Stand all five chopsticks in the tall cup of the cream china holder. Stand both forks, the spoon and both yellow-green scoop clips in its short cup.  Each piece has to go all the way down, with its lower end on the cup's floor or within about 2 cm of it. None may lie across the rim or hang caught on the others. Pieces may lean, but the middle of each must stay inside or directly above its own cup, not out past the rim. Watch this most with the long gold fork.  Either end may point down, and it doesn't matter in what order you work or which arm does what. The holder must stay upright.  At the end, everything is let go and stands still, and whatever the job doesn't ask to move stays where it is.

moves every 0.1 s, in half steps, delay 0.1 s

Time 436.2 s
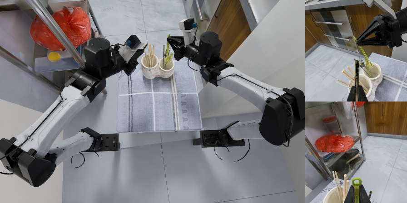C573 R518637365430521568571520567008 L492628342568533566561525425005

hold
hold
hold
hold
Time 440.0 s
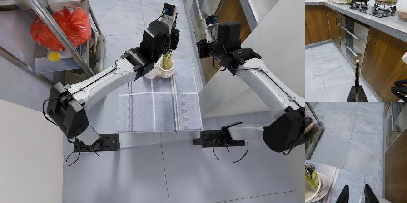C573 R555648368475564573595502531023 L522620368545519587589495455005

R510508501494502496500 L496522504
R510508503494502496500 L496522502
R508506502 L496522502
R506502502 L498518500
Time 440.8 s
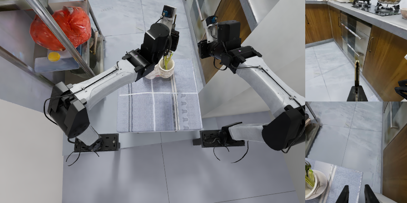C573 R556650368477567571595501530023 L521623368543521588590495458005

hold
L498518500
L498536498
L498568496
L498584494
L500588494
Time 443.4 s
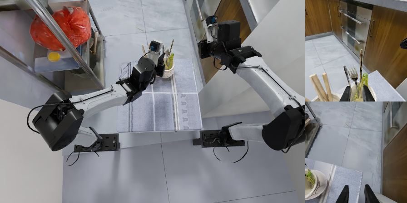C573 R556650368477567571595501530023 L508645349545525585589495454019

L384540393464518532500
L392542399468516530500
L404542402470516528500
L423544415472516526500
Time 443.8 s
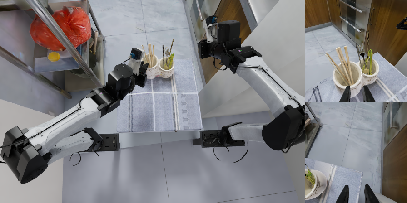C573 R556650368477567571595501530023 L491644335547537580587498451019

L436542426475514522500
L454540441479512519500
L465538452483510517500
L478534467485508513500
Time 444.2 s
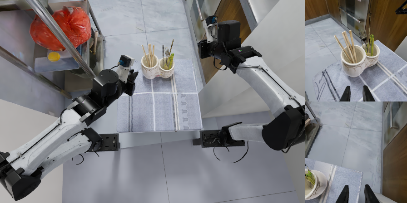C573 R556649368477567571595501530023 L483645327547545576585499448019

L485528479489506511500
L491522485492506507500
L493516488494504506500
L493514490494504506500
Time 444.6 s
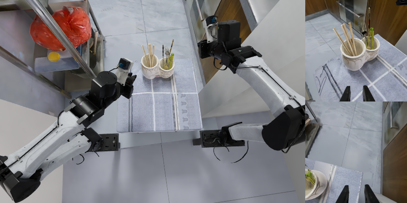C573 R556649368477567571595501530023 L482647326547548574585500447019

L493514490494504506500
L495510492496504504500
L496504494
L500500496
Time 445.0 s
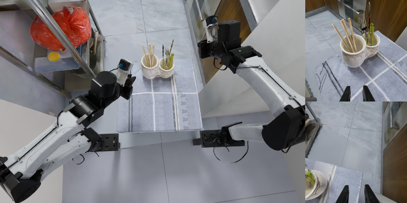C573 R556649368477567571595501530023 L481649324547550572584500445019

L500500498
hold
hold
hold
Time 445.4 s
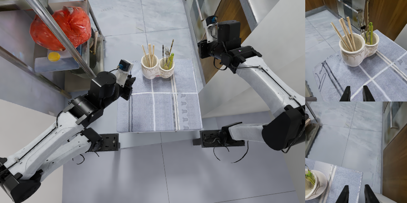C573 R556649368477567571595501530023 L481649324547551572583501445019

hold
hold
hold
hold
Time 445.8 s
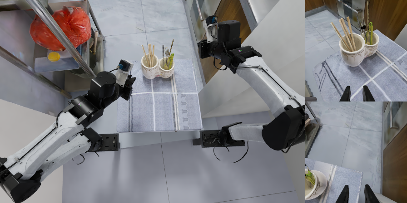C573 R556649368477567571595501530023 L481649324547551572583501445019

hold
hold
hold
hold
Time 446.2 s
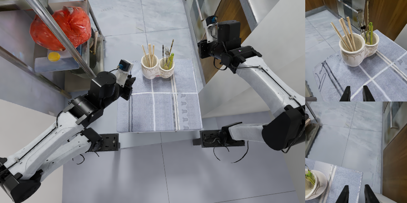C573 R556649368477567571595501530023 L481649324547551572583501445019

hold
hold
hold
hold
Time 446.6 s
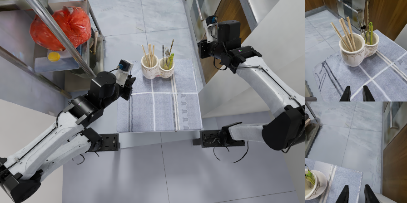C573 R556649368477567571595501530023 L481649324547551572583501445019

done
